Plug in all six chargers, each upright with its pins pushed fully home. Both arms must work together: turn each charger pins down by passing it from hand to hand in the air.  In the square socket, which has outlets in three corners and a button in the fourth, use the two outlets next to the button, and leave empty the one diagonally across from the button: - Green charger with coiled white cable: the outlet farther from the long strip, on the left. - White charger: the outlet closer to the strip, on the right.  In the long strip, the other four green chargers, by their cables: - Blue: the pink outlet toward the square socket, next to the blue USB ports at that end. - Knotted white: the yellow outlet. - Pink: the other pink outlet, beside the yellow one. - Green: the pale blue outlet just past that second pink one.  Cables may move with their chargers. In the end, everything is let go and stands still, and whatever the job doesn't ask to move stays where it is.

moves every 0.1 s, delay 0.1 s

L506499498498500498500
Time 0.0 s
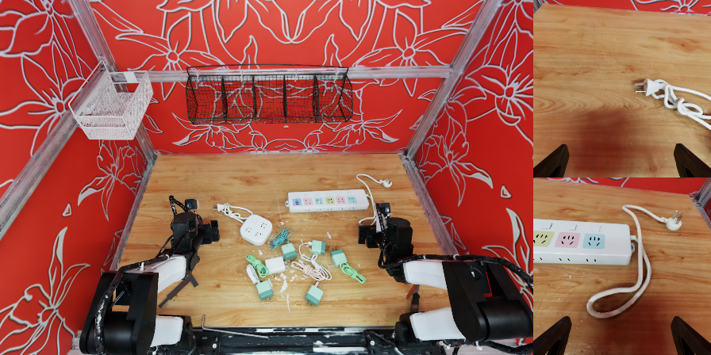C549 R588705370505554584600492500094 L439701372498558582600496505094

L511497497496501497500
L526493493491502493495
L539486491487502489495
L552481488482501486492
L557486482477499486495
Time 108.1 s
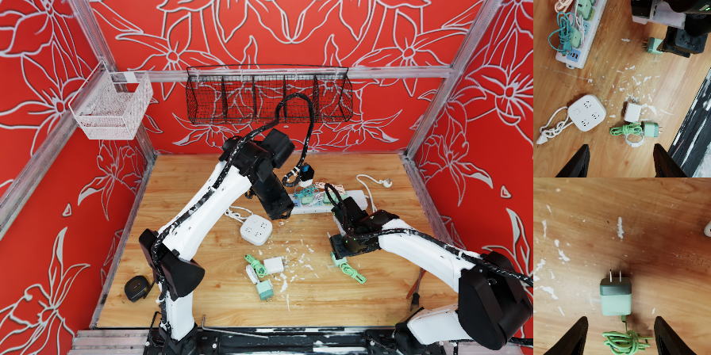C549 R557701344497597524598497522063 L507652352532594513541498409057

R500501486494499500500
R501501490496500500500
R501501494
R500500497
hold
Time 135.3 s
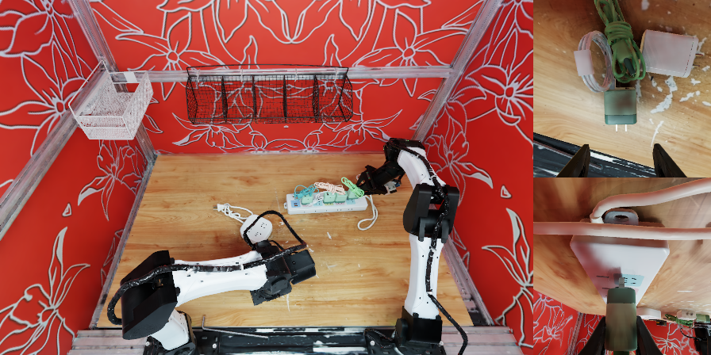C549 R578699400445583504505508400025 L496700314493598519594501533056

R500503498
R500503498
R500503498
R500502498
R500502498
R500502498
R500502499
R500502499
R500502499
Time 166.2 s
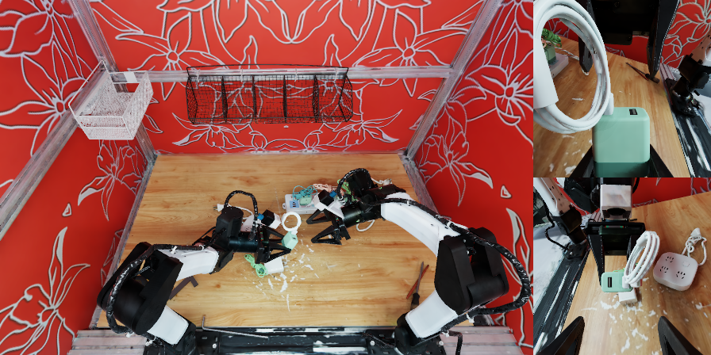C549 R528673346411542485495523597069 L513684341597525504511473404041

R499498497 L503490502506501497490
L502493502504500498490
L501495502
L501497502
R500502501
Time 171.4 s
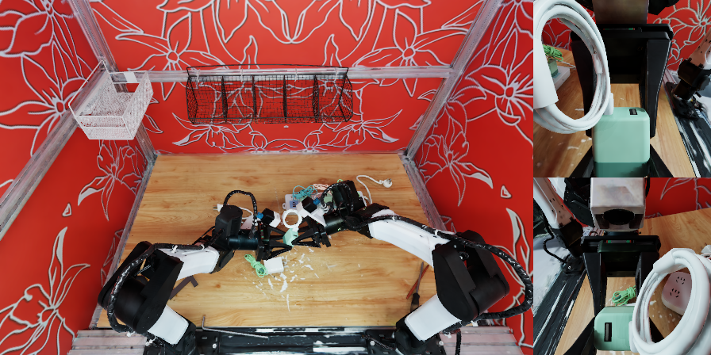C549 R514676343407535485493522597041 L513681342598521504509479403041

hold
hold
L500500499500501500517
L500500499500501500517
L500500499500501500516
hold
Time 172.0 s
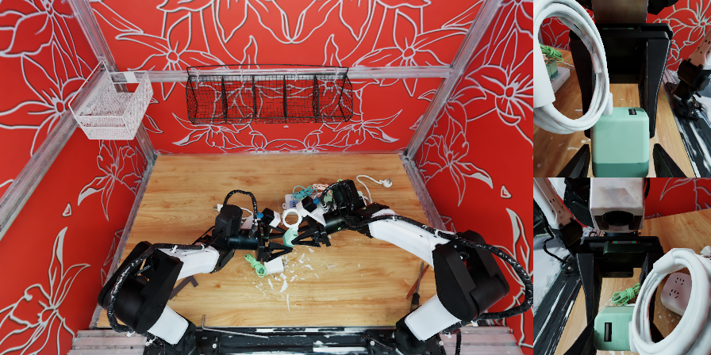C549 R514675343407535485493522597041 L513680342598521504509479403057

R500502499 L500502499
R500502499 L500502499
R500502499 L495501499
L490500499
L478498499499500501500
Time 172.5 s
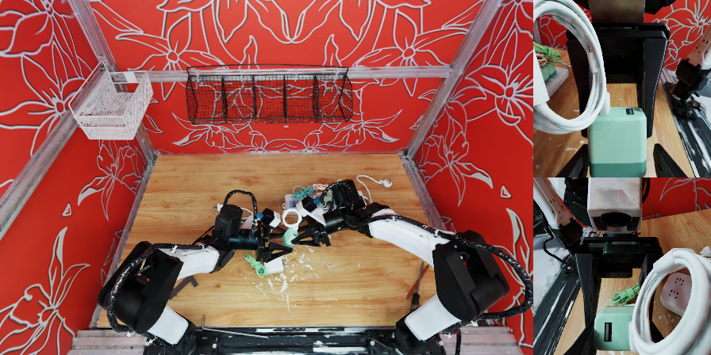C549 R514675343407535485493522597041 L513680341598521503508479403057

R500502499 L467496499
R495504502500502498490 L459503500493499503500
R489506505500505496490 L457512500487500505500
R475510512500510490490 L460524503479499507493
R464514520501516485490 L463529505474499508493
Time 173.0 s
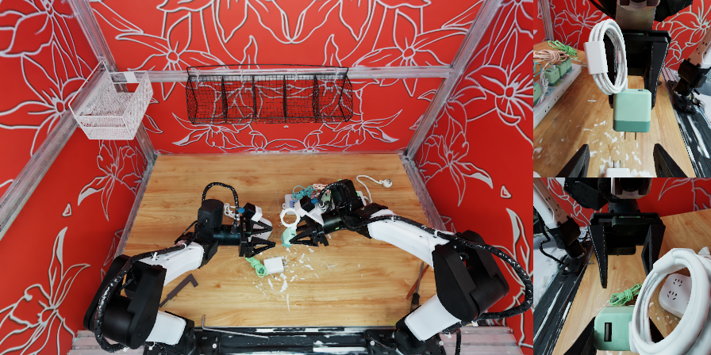C549 R512675343408536487495521598041 L499678346597522507513477404056

R452518530501522480490 L465536506469499509492
R447518540503527477490 L464542504465499510495
R446518546504530476490 L463543502462498510492
R448520548504533474490 L462542500461498509495
R455523546503533474490 L459542500459497510492
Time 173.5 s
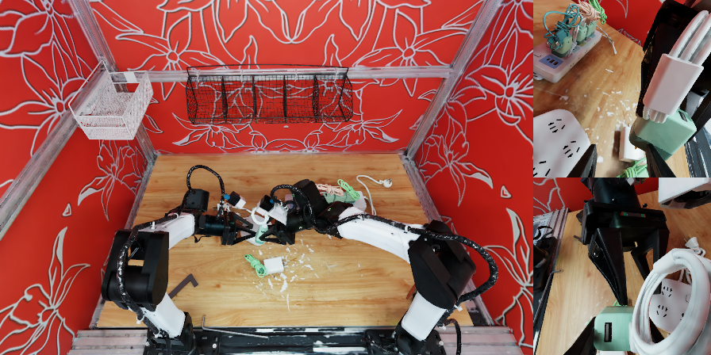C549 R490682351419559505518517597041 L484688356593535505523451416043

R457521544504532475490 L459543498457497511494
R471519538505527480490 L462542495456498511492
R484517534505522485490 L464540492456498511495
R502516529504516490490 L473531486462499509495
R513519525503511493490 L480523482468499507500
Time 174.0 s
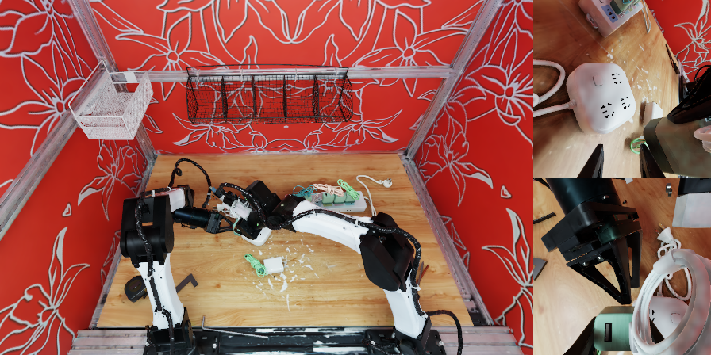C549 R474690362442577527547504588041 L468703367588547497537427442031

R514517518502507495490 L488513479476500504500
R513514516501505497490 L494509480482501502500
R510512514501504498490 L498508480485501501500
R508510511501504498490 L499507481486501501500
R505509509502503499490 L499507483487500500500
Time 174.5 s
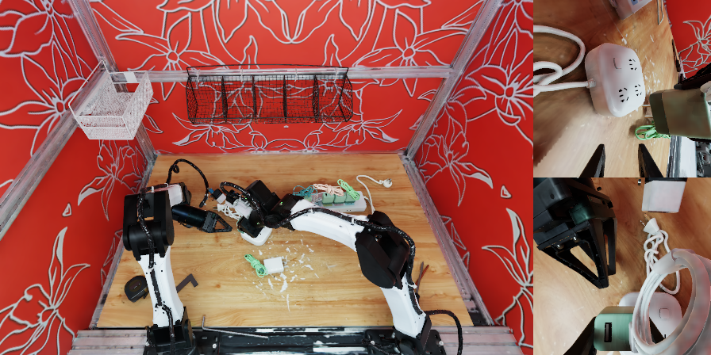C549 R477693365447579530551502586041 L464705366586550491541422452030

R504508508502503499490 L499507483487500500500
R504507508502503499490 L499506485489500500500
R503505509502502499490 L500504488492500500500
R502504508 L500502491495500500500
R502504506 L501501494496500500500
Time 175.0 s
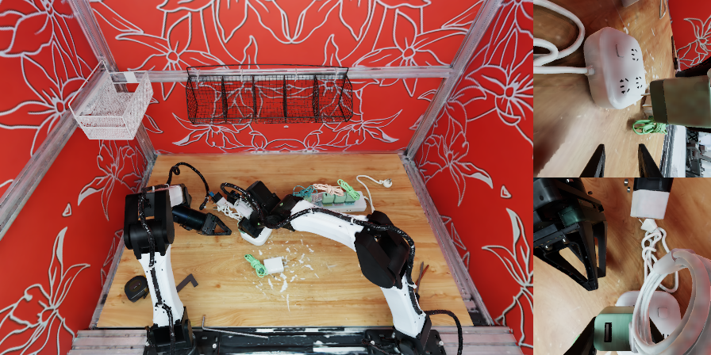C549 R477695366448579531552501585041 L464707363586550487541419459030

R502502504 L500501496
hold
hold
hold
hold
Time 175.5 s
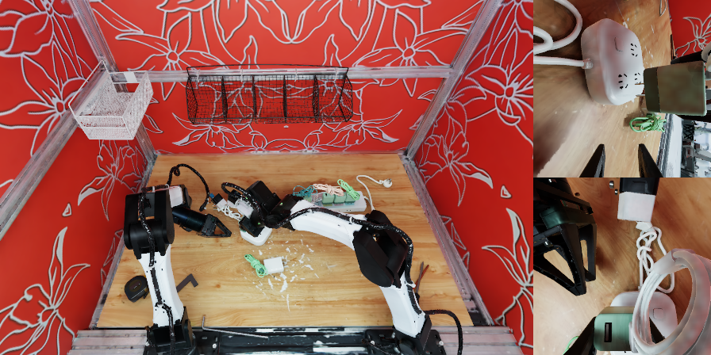C549 R478696368448579533554500584041 L464707362586550485541417461030

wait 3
R499500500
R499501501501500501490
R499504503501499502490
R499506505502499503490
R499503505502499503490
R498502504502498503490
R498502502502498504490
R499503501501498503490
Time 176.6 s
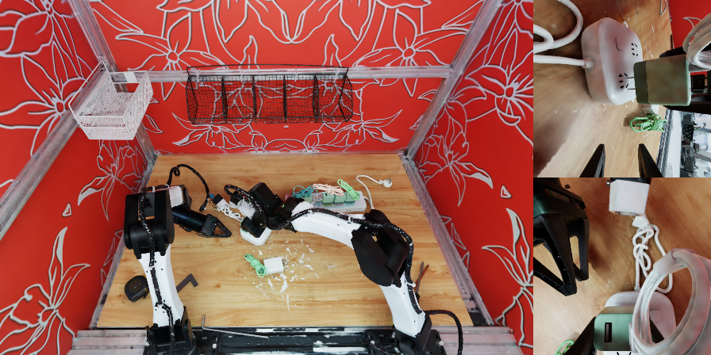C549 R479699369448578534554499584041 L464707362586549485541417462030

R500503500500498503490
R500501500
R500502498
R500501497
R500500497
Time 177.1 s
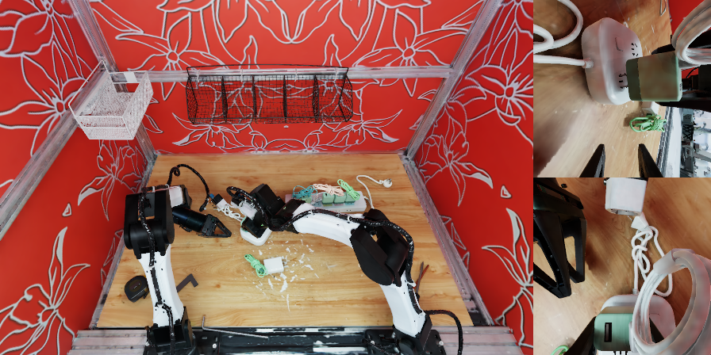C549 R479700370445576535553499585041 L464707362586549485541417462030

R500500497
R500500496
R500500496
R500500497
R500499497
R500499497
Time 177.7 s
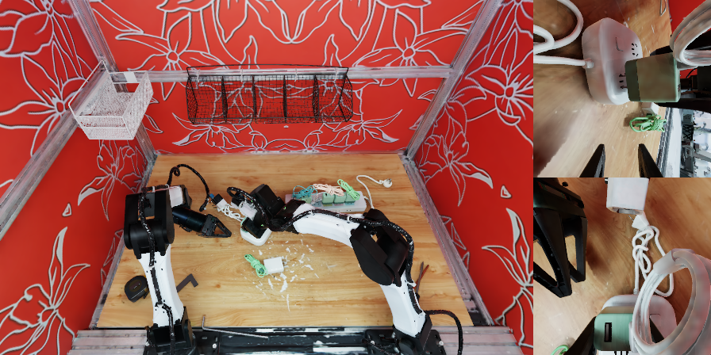C549 R479700370445576534552499585041 L464707362586549485541417462030

R501499498
R500499498
R501499498
R500499498
R500499498
R500499498
R500499498
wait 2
